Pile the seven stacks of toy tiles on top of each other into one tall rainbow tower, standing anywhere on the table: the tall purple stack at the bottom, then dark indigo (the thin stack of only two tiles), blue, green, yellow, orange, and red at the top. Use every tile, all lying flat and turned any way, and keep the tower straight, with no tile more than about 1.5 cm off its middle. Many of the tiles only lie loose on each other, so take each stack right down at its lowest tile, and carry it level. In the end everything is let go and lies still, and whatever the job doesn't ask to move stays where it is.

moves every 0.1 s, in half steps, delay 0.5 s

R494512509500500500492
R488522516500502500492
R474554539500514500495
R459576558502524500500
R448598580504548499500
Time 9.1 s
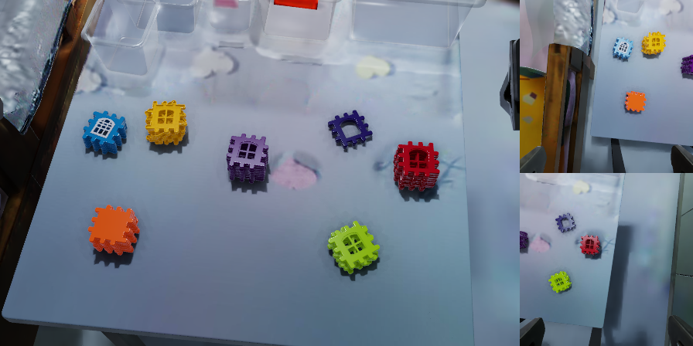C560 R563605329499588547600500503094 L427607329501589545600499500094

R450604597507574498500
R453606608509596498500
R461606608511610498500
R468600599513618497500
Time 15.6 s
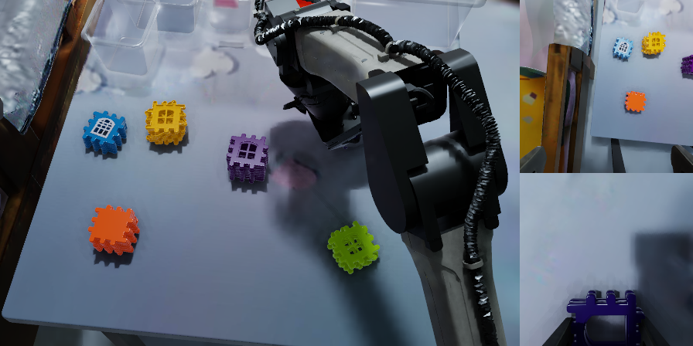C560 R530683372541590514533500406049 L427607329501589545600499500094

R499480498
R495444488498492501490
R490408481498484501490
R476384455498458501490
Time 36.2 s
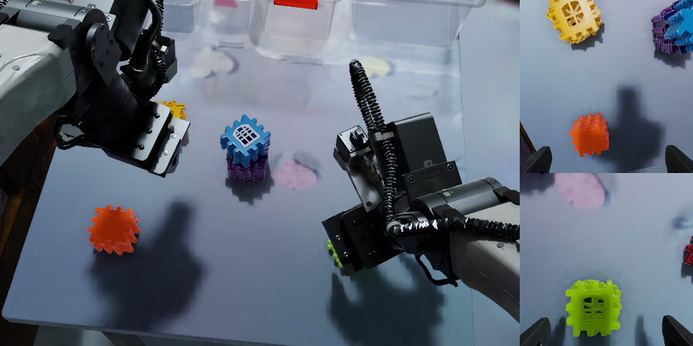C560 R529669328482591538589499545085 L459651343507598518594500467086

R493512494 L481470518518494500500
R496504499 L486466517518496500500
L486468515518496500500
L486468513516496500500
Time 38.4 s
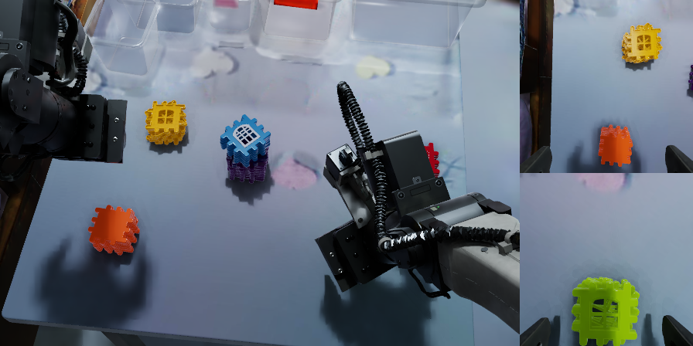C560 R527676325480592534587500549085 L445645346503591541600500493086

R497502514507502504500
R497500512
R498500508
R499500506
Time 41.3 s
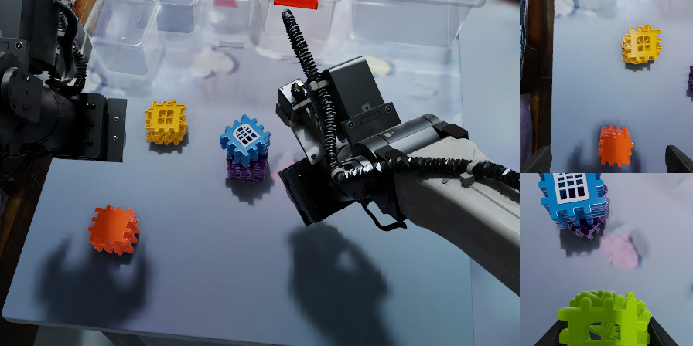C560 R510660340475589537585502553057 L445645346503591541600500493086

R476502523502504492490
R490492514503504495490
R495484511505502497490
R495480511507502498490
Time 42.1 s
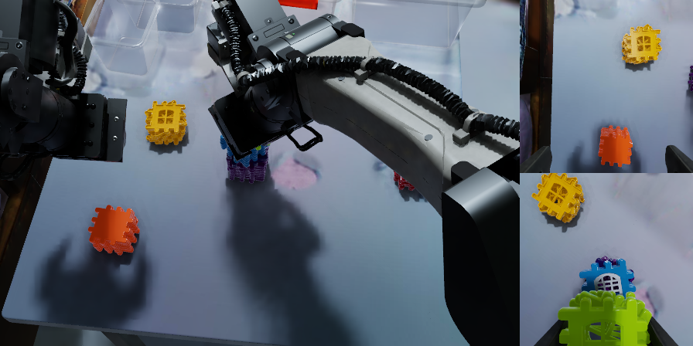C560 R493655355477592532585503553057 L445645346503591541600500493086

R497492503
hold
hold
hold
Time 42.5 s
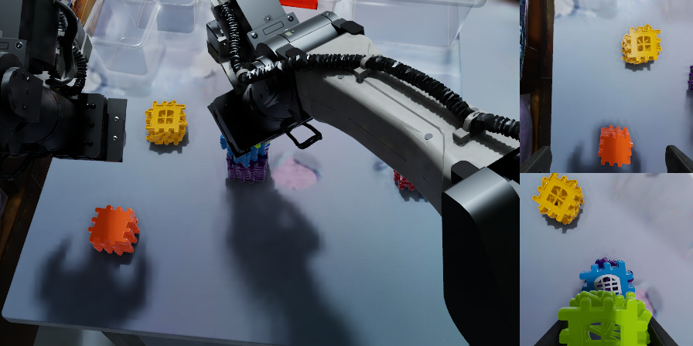C560 R493654355477591533585502552057 L445645346503591541600500493086

hold
hold
R499506504
R496512509
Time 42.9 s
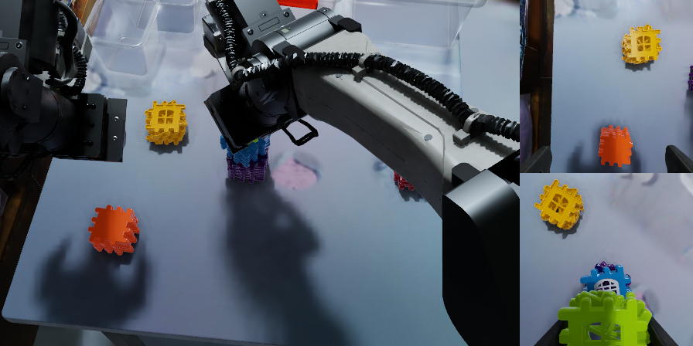C560 R493653356478591535585500552057 L445645346503591541600500493086

R493524513
R490532516
R487532519
R487530521
R489526518505500503490
R493524513
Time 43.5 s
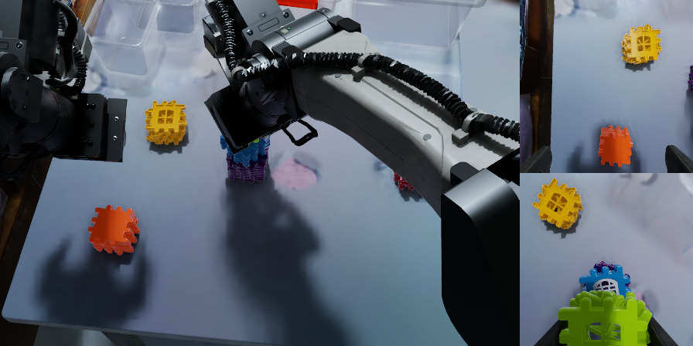C560 R493654356479591535585500552057 L445645346503591541600500493086

R494522509
R497522505
R500522502
R500522500
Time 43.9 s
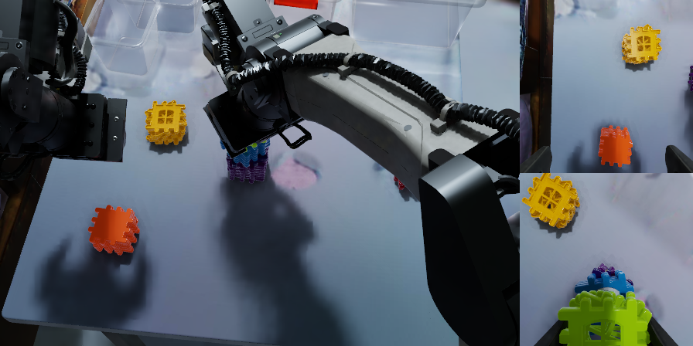C560 R492658358479592534585500552057 L445645346503591541600500493086

R500520500
R500516500
R500508502
hold
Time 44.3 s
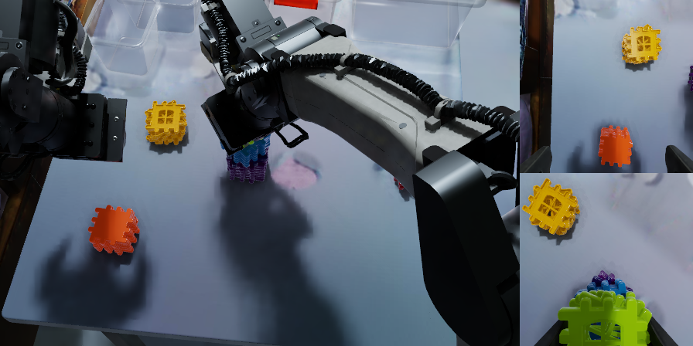C560 R491658359478591535585500552057 L445645346503591541600500493086

hold
hold
hold
hold
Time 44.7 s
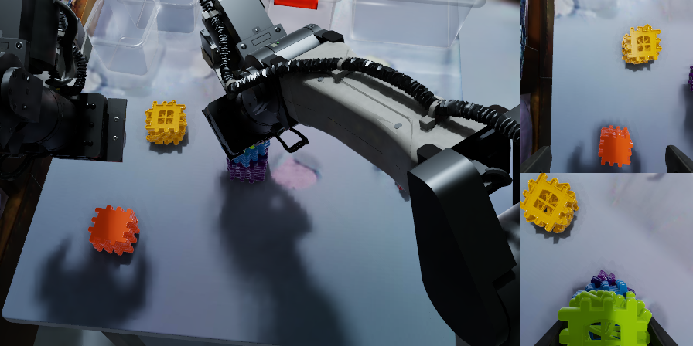C560 R491661359479591535585500552057 L445645346503591541600500493086

R500500498500500500529
R500500498500500500529
R503488495500500500525
R506472491
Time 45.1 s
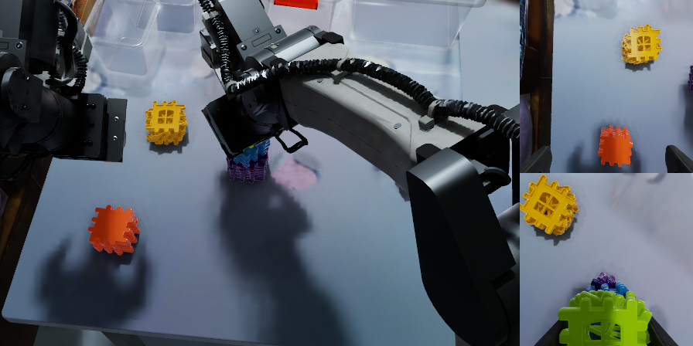C560 R491661359478591536585500552057 L445645346503591541600500493086

R514436477
R523400464
R546372456 L506504510
R562354457505502503500 L514508520
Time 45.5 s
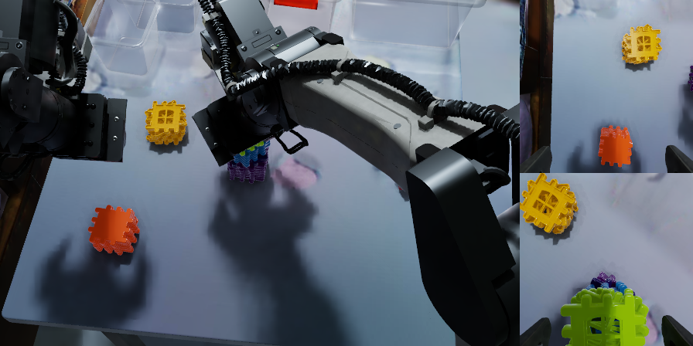C560 R491661359478591535585500552085 L445645346503591541600500493086

R598390468503512503500 L529518550504498499500
R631436478501522502500 L545526577511496498500
R657498489498540500500 L559534611519494498500
R663544488494550499500 L567538632527490498500
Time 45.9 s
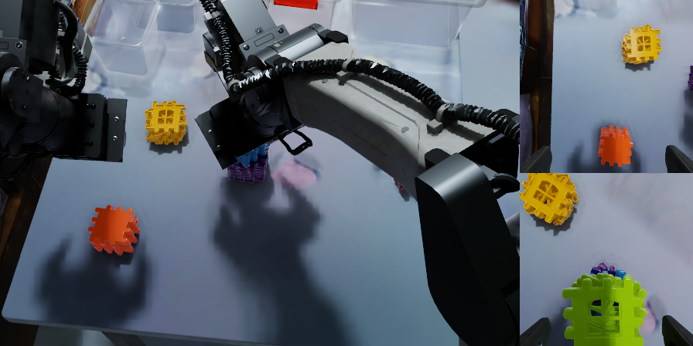C560 R493658356480592533585500552085 L445645346503591541600500493086

R650562501498556501500 L558544627531488499500
R641556520505562503500 L548548615531486499500
R628542531514556503500 L529548583527486498500
R615532536518548502500 L517546564525488498500
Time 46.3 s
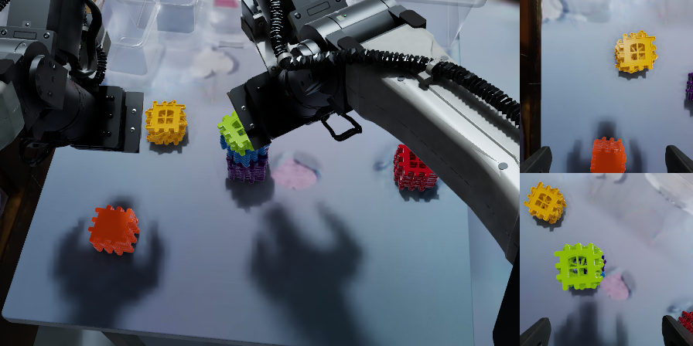C560 R507644353481590539589499545085 L450650352504592539600499492086

R592524535518534502500 L508530543521492499500
R576522533516524502500 L503530523515494499500
R553516527512514503500 L502526509508494502500
R536514521508506502500 L500520502504496501500
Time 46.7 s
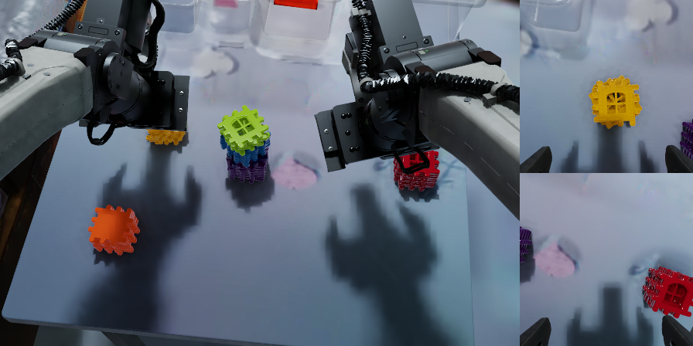C560 R532659350494594534598499518085 L459662368503589545600500494086

R518508513506502501500 L500516498
R508502508 L499516496
R505498505 L498518493
R505496505 L498518493
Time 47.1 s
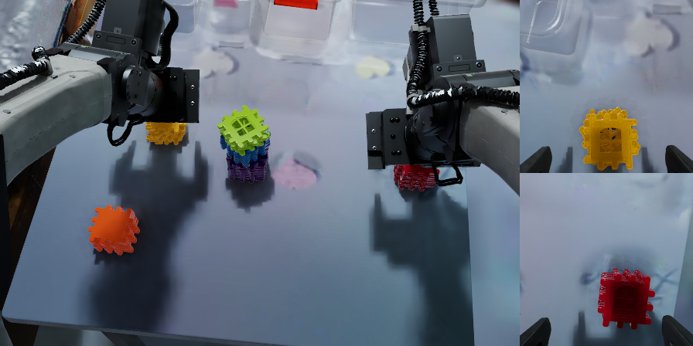C560 R546666353501592539600499500085 L461666374503585553600499496086

R505496503 L498516493
R505498503 L500508498
R506498501
R503498503
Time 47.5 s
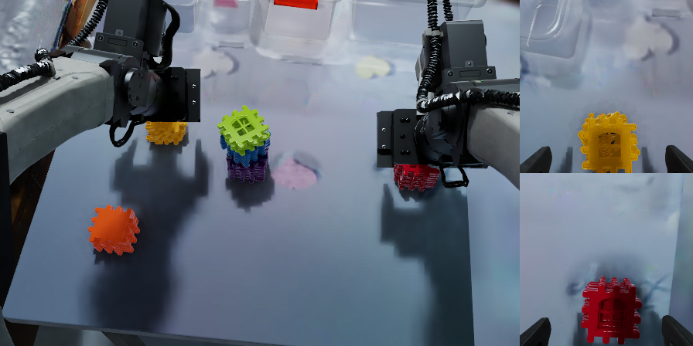C560 R549667355502591541600499497085 L461666375503584554600499497086

hold
hold
hold
hold
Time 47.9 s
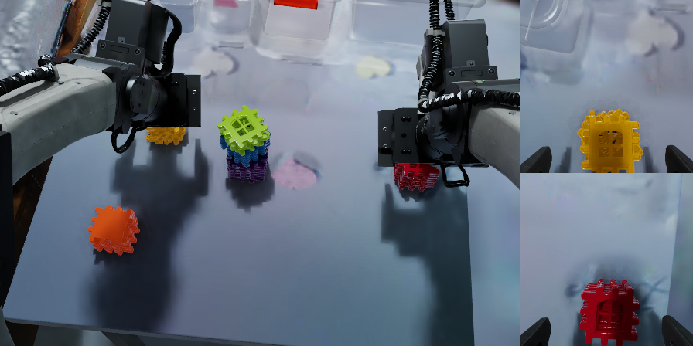C560 R550667355502591541600499497085 L461668374502584554600499498086

hold
hold
hold
L500512498
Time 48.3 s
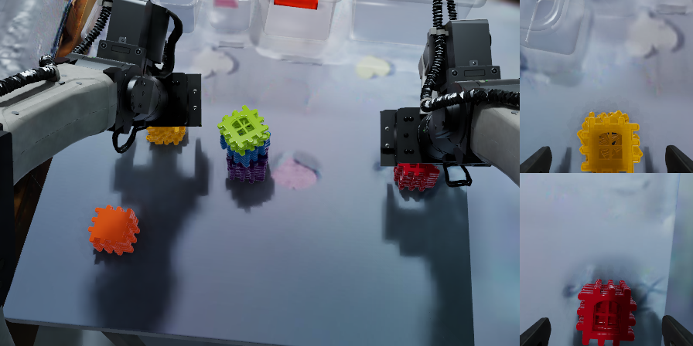C560 R550667355502591542600499498085 L461668375501584554600500498086

L500524500500504500500
L500540500500506500500
L501546504502508500500
L504544509502510499500
L505538512504512499500
L505528514507510498500
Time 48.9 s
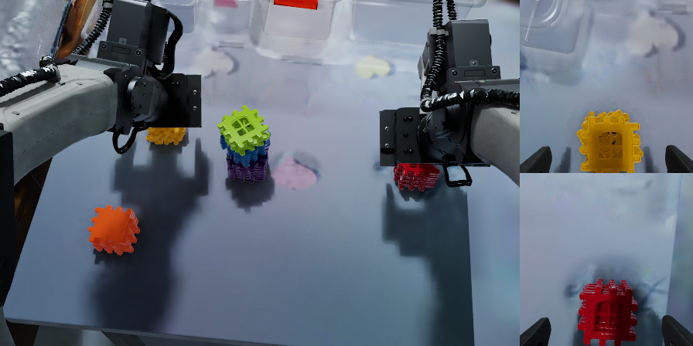C560 R550667355501591542600499498085 L461669374501584554600500498086

L507520512507510498500
L507510512507508498500
L507502512505508497500
L506498510505508497500
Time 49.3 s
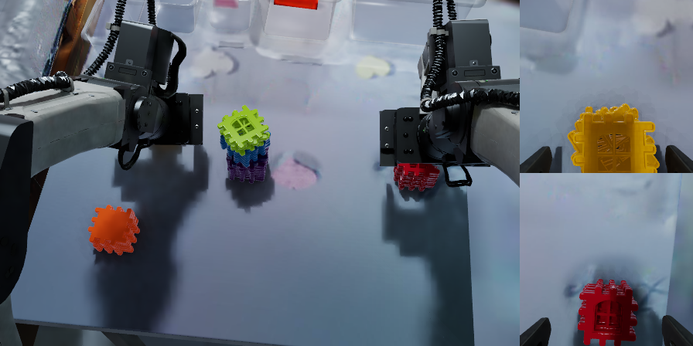C560 R550667355501591542600499498085 L461677373501586552600501497086

L504498507502508499500
L505498505500508498500
L503498503500506498500
L503498505500506498500
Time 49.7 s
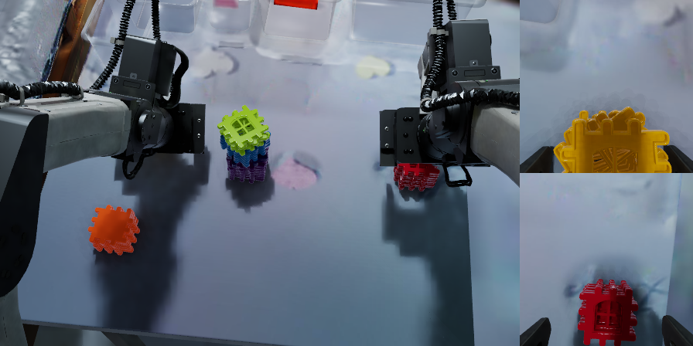C560 R550667355501591542600499498085 L461682373501585553600501496086

L503498503500506498500
L503498505
L499498504
L497498503
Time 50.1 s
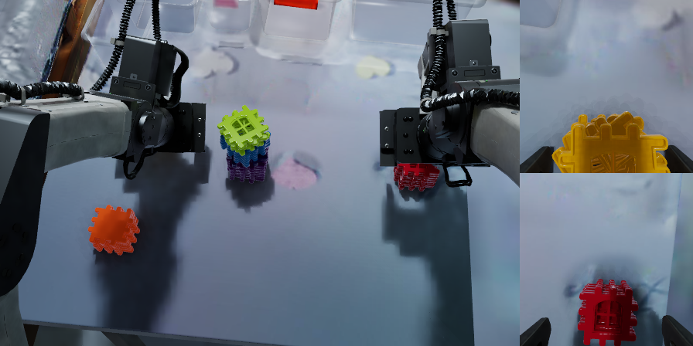C560 R550667355501591541600499498085 L461682374501584554600501496086

L497498503
L497498503
L497496503
L497498503
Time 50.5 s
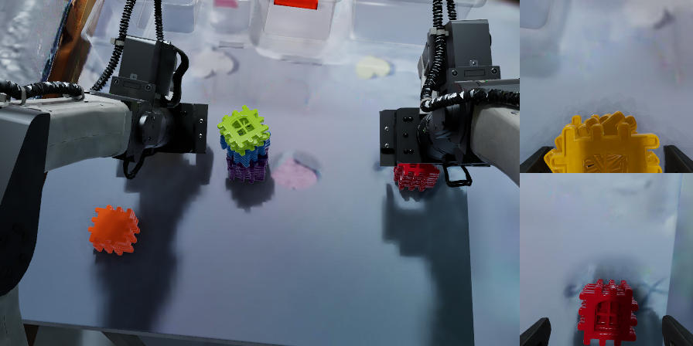C560 R550667355501591541600499498085 L462682374504584554600500493086

L497498503
L499496504
L500496502
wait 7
L500498502500500500460
L500498502500500500460
L500500500500500500460
L500502498500500500460
L500502498500500500460
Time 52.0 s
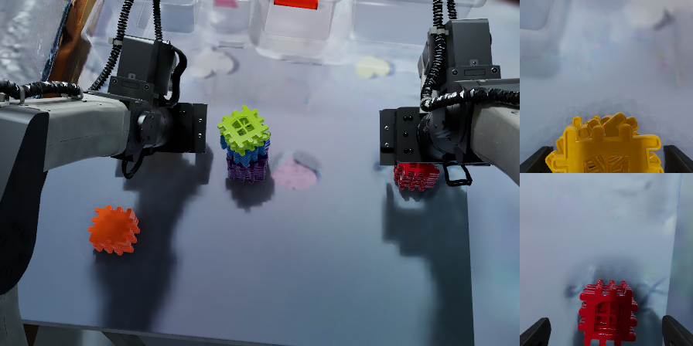C560 R550667355501591542600499498085 L462682374504584554600500492086

L500502498500500500460
L500490498
L500478498
L501440496
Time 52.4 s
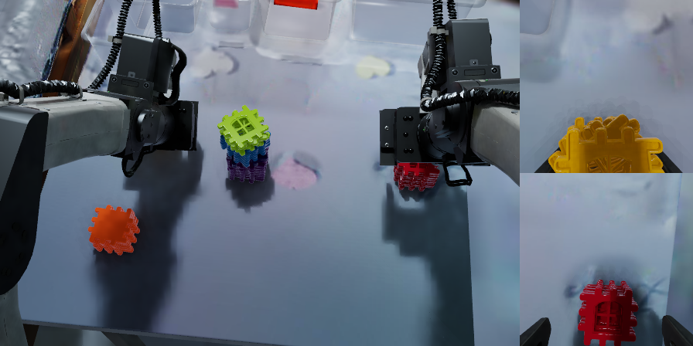C560 R550667355501591542600499498085 L462681375504584554600500492061

L501404496
L503360486502506499490
L506328477504512499490
L512338443502520499490
L517364414498526501490
L537400400493530502490
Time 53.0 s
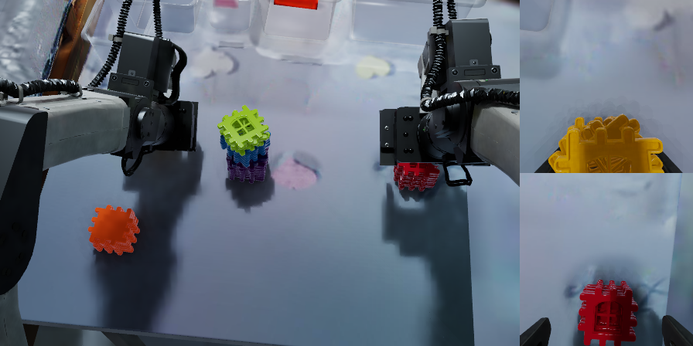C560 R550667355501591542600499498085 L462681374504585552600500492061

L557418403491532504490
L587434431491534504490
L605434460495532503490
L605456474500526500490
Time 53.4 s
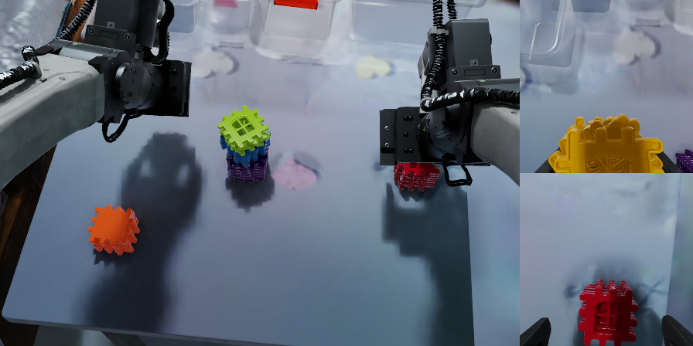C560 R550667355501591542600499498085 L462657373507582557599499489061

L601496473498522501490
L579542464491514504490
L564556466491508504490
L537544474
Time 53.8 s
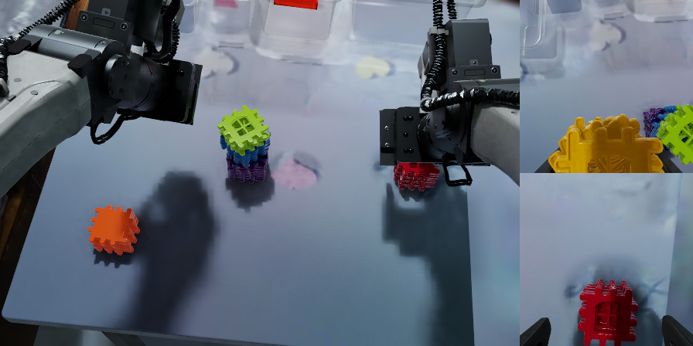C560 R550667355501591542600499498085 L471645363514584553597500476061

L523534483
L510524492
L507514498504496501490
L505510497
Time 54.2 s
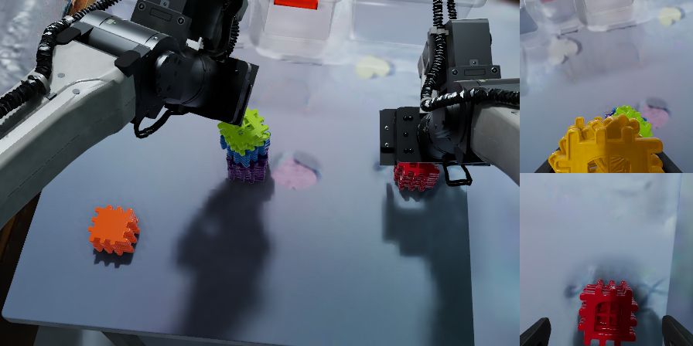C560 R550667355501591542600499498085 L487642360521583551593499462061

L505510497
L505510495
L503510495
L503508495
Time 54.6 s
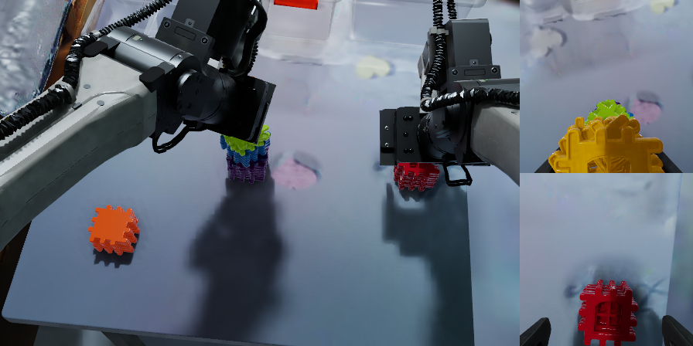C560 R550667355501591542600499498085 L490646357522585549592499462061

hold
L500496502
hold
hold
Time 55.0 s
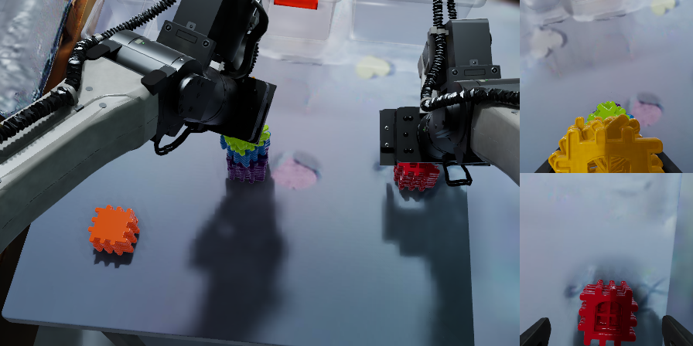C560 R550667355501591542600499498085 L490647357521584549593499462061

hold
hold
L502504500
L503510503
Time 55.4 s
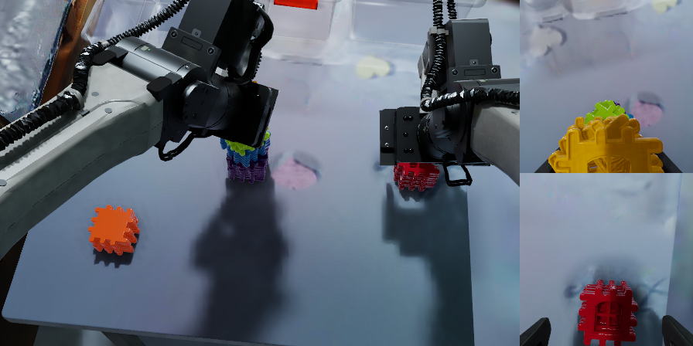C560 R550667355501591542600499498085 L491648357520584550593500463061

L505522505
L507530506
L508536508
L508540508
L506534508
L505528505
L505520505
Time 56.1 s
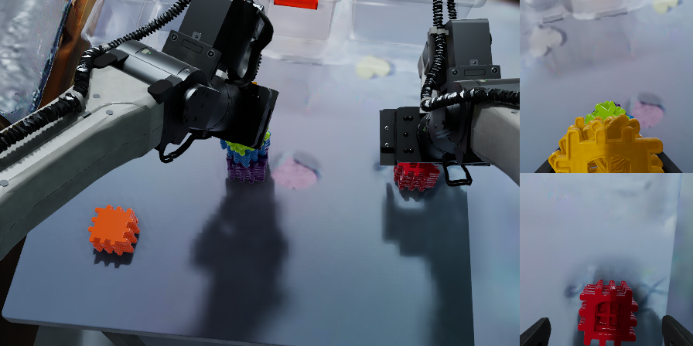C560 R550667355501591542600499498085 L491649357520584551593500463061

L505516505
L503514503
L504514501
L502514500
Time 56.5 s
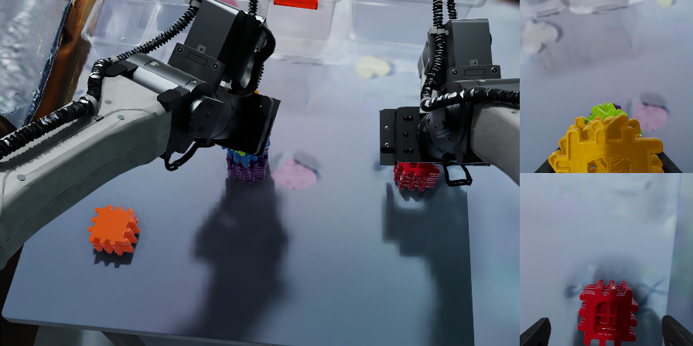C560 R550667355501591542600499498085 L491654358520584550593500463061

L502512500
L502510500
L500506500
hold
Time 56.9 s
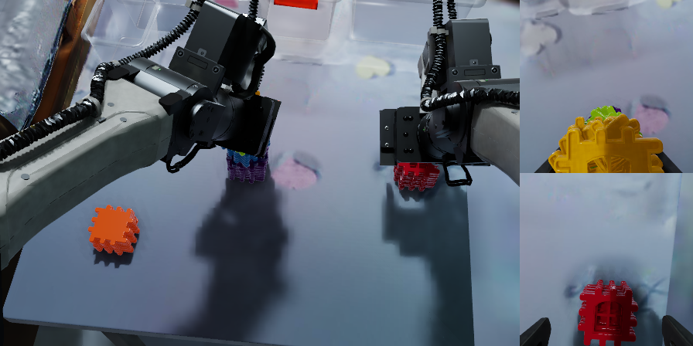C560 R550667355501591542600499498085 L491654358521583551593500463061

hold
hold
L500500500500500500526
L500500500500500500526
